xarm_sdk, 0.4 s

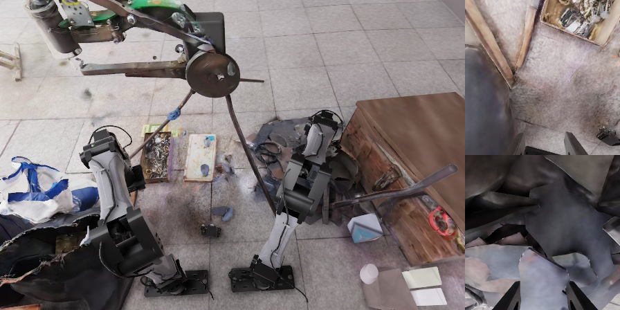R 352 -335 81, 1 -7 -100, -94 -35 2, 45. L 257 257 161, 6 3 -100, 34 -94 0, 40. Camera -108 -50 901, 55 -1 -84, -5 -100 -2
right.set_servo_cartesian([352.5, -335.1, 81.5, 179.0, -4.2, -69.4])
right.set_gripper_position(418)
left.set_servo_cartesian([256.5, 257.4, 161.2, -179.8, -3.9, 20.1])
left.set_gripper_position(368)

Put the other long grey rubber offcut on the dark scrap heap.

right.set_servo_cartesian([361.3, -340.6, 50.1, 178.1, -5.5, -70.9])
right.set_gripper_position(362)
left.set_servo_cartesian([254.8, 231.1, 157.2, -179.0, -6.8, 15.5])
left.set_gripper_position(364)
